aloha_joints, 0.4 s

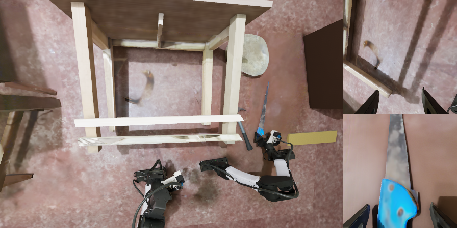R joints -80 112 61 -19 -36 -57, 166 -590 19, 63 -18 -75, -28 -96 -1, 82. L joints -22 49 74 -81 0 59, 169 153 282, 53 -22 -82, -85 -21 -49, 57. Camera 463 147 944, -8 -11 -99, -11 -99 12
[-0.389, 0.860, 1.297, -1.406, -0.001, 1.035, 0.62, -1.395, 1.953, 1.065, -0.330, -0.631, -0.988, 0.90]

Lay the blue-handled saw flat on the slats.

[-0.389, 0.860, 1.297, -1.406, -0.001, 1.035, 0.63, -1.397, 1.955, 1.063, -0.326, -0.638, -0.999, 0.46]
